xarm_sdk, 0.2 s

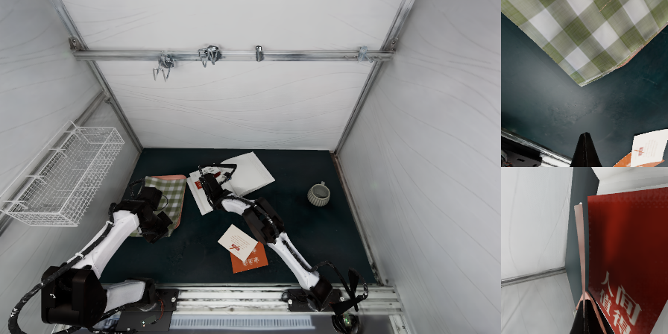R 523 170 58, 81 45 -36, -32 -18 -93, 0. L 214 273 104, 8 -9 -99, 72 -68 12, 0. Camera -106 -63 915, 63 0 -78, 0 -100 0
right.set_servo_cartesian([523.1, 169.6, 57.6, -111.4, -0.3, -60.9])
right.set_gripper_position(2)
left.set_servo_cartesian([213.7, 272.6, 104.5, 173.1, 0.3, 46.4])
left.set_gripper_position(0)

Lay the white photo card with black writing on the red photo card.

right.set_servo_cartesian([522.7, 167.7, 51.5, -116.0, -0.6, -60.8])
right.set_gripper_position(366)
left.set_servo_cartesian([214.6, 272.5, 104.6, 173.2, 0.3, 46.4])
left.set_gripper_position(378)
